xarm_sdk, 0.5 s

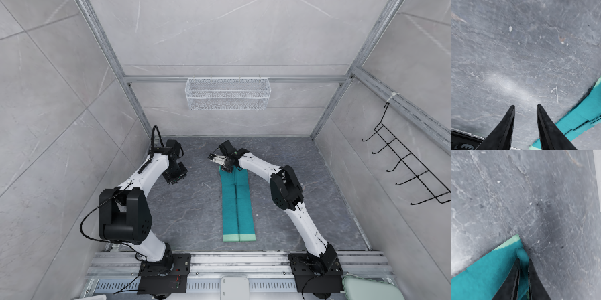R 478 62 29, 42 25 -87, 89 -31 34, 12. L 337 290 111, 14 1 -99, 61 -79 8, 33. Camera -47 64 799, 64 0 -77, 0 -100 0
right.set_servo_cartesian([478.1, 62.3, 29.5, 158.5, -20.4, 78.7])
right.set_gripper_position(107)
left.set_servo_cartesian([336.5, 290.3, 110.6, 175.5, -6.5, 38.2])
left.set_gripper_position(295)

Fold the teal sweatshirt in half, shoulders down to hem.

right.set_servo_cartesian([468.9, 57.8, 27.4, 159.9, -19.0, 77.6])
right.set_gripper_position(0)
left.set_servo_cartesian([336.5, 290.3, 110.8, 175.5, -6.5, 38.2])
left.set_gripper_position(308)
